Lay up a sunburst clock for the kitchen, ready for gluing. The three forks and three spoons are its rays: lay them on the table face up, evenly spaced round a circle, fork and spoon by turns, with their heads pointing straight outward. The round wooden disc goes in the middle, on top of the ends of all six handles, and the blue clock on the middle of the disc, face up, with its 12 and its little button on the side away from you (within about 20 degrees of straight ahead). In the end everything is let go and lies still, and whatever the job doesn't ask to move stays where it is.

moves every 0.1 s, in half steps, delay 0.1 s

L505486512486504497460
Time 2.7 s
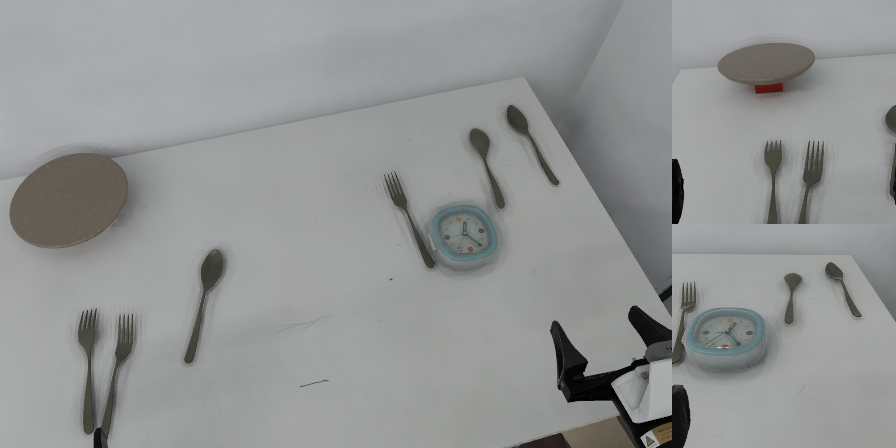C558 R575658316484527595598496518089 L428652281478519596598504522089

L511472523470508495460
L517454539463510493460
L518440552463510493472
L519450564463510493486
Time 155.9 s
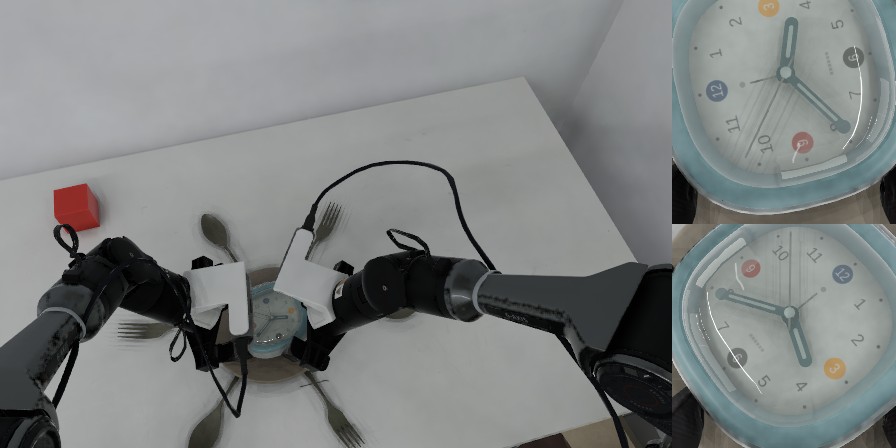C558 R488684323449586511530506595077 L468684324547588509515502401078

R476484513516496510500 L516540502495498495500
R476476513514496510500 L516534502495498495500
R479470511514496510500 L516530500495498495500
R485478509513496507514 L510522500495498497514
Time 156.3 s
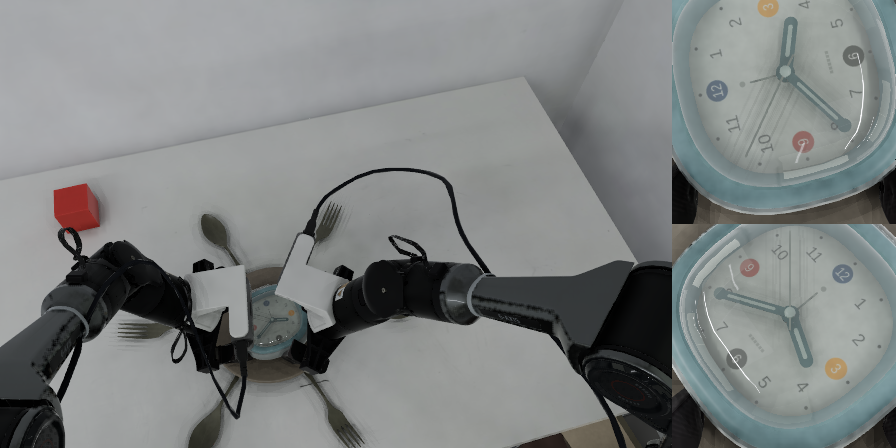C558 R487686324448585512530505595077 L468686325548587510515503401077

R492488508513496507513 L504514501495498497513
R501494511513496507506 L496508501495498497507
R510498519515500508500 L487504501494500499500
R525490516511500505500 L478500499492500498500
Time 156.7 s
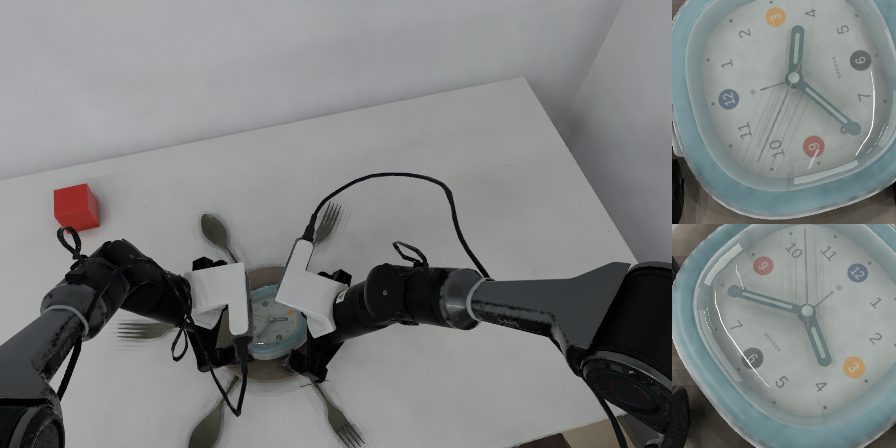C558 R487687323445583512528504596088 L468685326549587511516503401089

R536482513510500502500 L472496495492500498500
R542464513508500500500 L469484490492500498500
R543446517508500500500 L470474486492502500500
R543424517508500502500 L466460487494504499500
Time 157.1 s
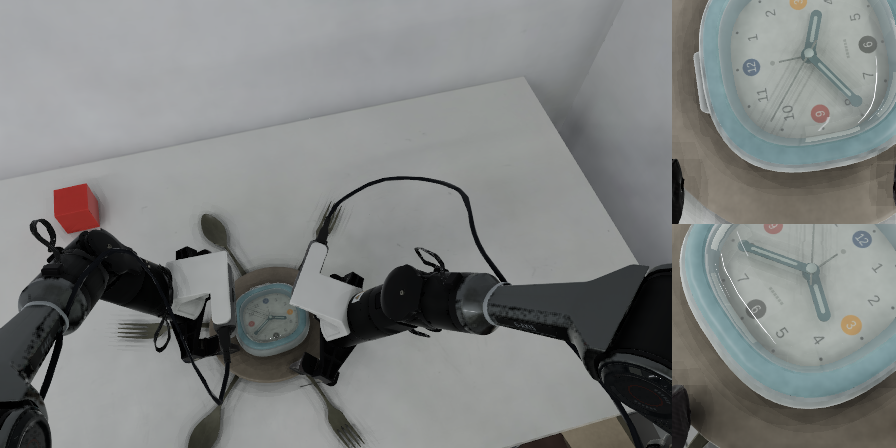C558 R492686321446583512528505596088 L462680328549586513518505402089

R543404519509500504500 L460452488499504498500
R547400520512500503500 L456448487501502496500
R553402519512500501500 L456448487503502497500
R538430522512502501500 L474474487
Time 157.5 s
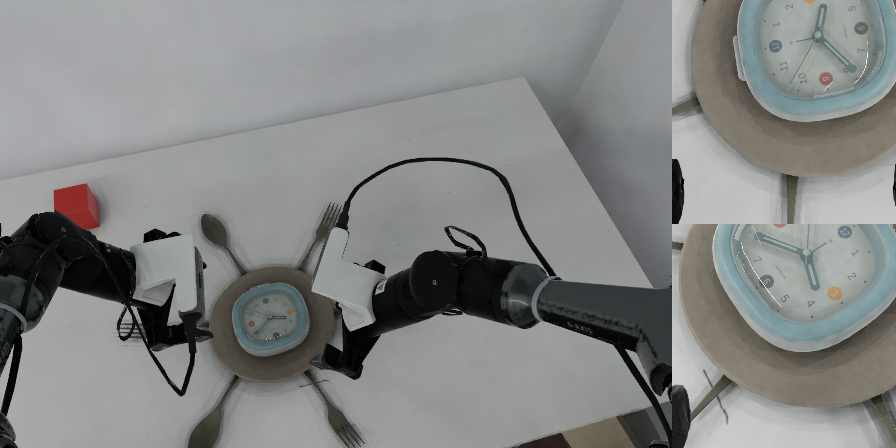C558 R500673320446584510526505597088 L454666328549585518518510402089

R521454524512504503500 L490498489497506497500
R506470526511504505500 L502516490492506498500
R502474527511504505500 L504522491492504498500
R502474527513504505500 L504522493492502498500
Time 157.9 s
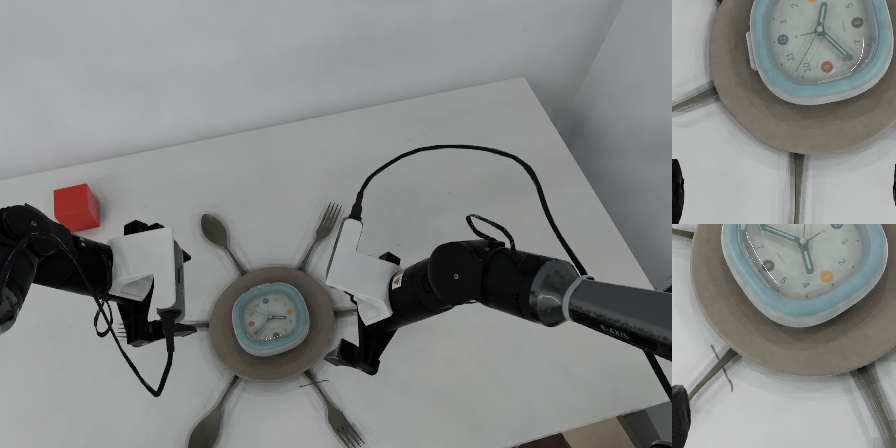C558 R502671320447584509526505597088 L453665328549585518517511402089

R499474529513504505500 L504522493492502498500
R498476526511504505500 L504520493492502498500
R497482522509504504500 L504518493494502499500
R496486516507502504500 L503512495
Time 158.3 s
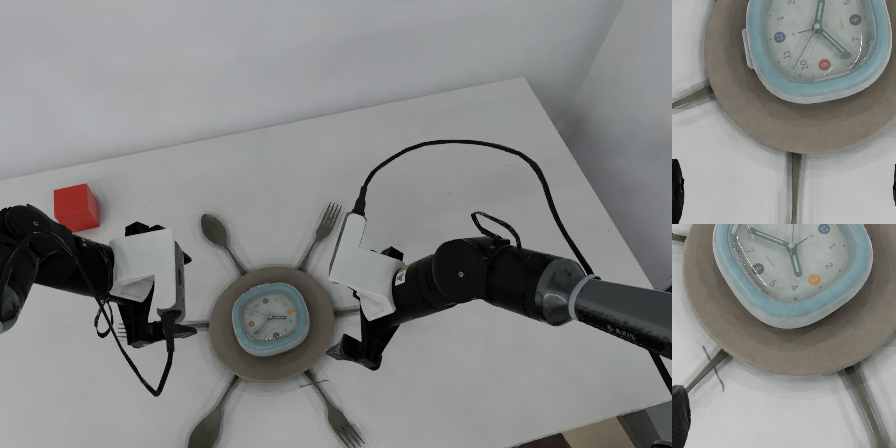C558 R502669322446583512526503596088 L453666327549585517517509402089

R496490509 L503508495
R497494505 L503504497
R497496503
hold
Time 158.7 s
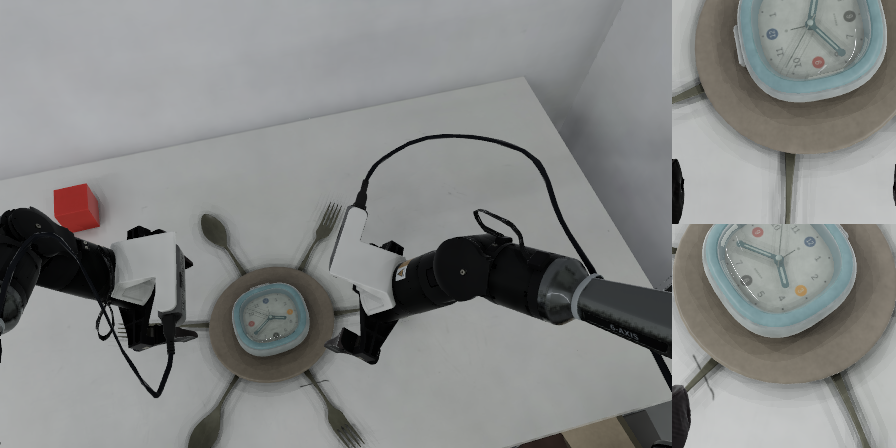C558 R502668323445583514527501596088 L453667327550585516517508402089

hold
hold
hold
hold
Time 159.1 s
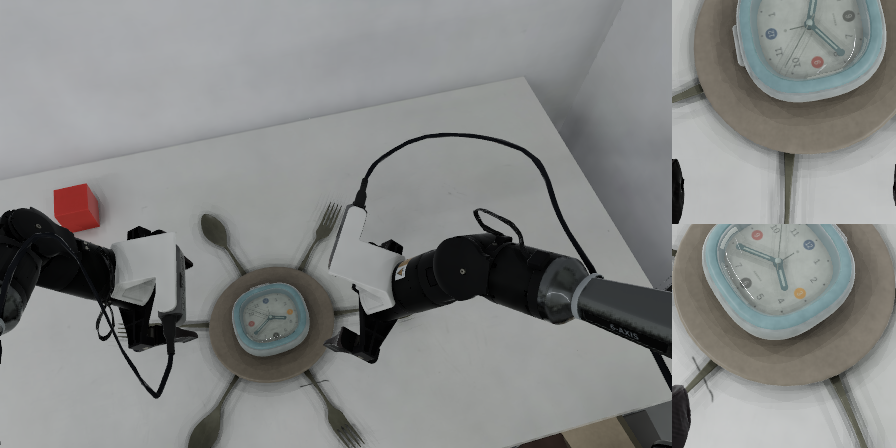C558 R502668323445582514527501596088 L453667327550585515517508402089

hold
hold
hold
hold
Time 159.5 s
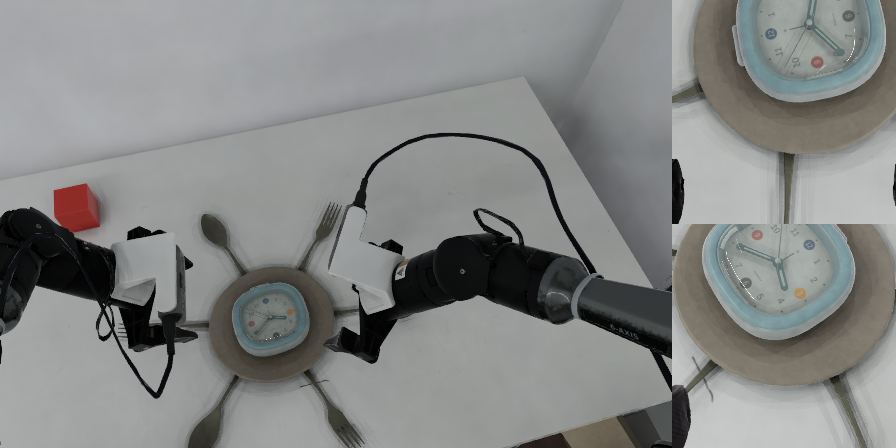C558 R502668323445582514527501596088 L453667327550585515517508402089

hold
hold
hold
hold
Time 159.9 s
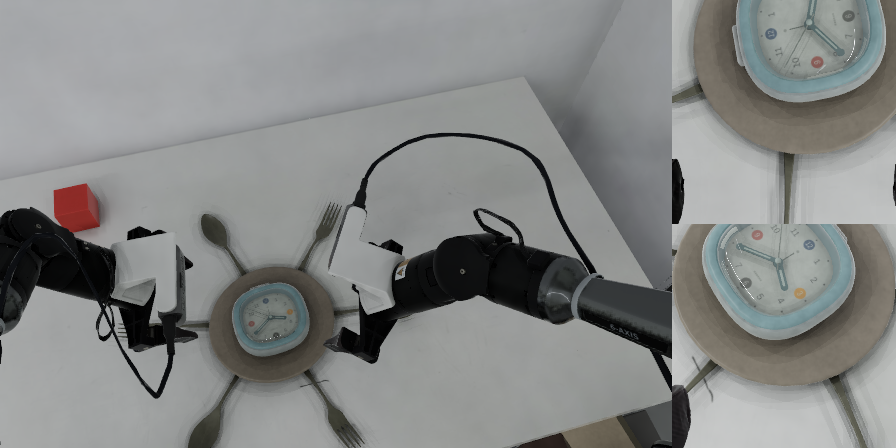C558 R502668323445582514527501596088 L453667327550585515517508402089

done
